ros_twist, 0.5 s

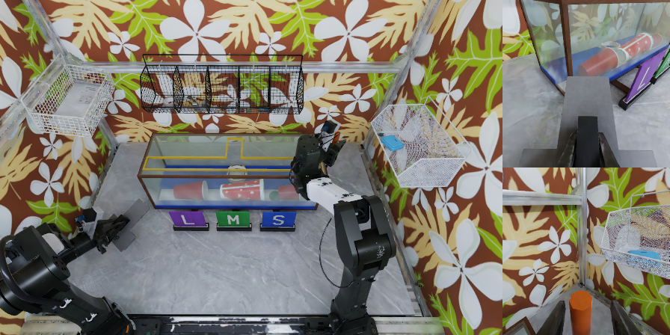R 504 -336 282, 66 -75 0, -75 -66 1, 43. L 295 372 112, 72 -64 -25, -66 -75 3, 16. Camera -118 -54 895, 63 0 -77, -1 -100 0

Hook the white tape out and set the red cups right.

right_twist: {linear: {x: 0.000, y: 0.001, z: 0.000}, angular: {x: 0.00, y: 0.00, z: 0.00}}
right_gripper: {position: 0.043}
left_twist: {linear: {x: -0.001, y: -0.001, z: -0.039}, angular: {x: 0.00, y: -0.02, z: -0.01}}
left_gripper: {position: 0.000}
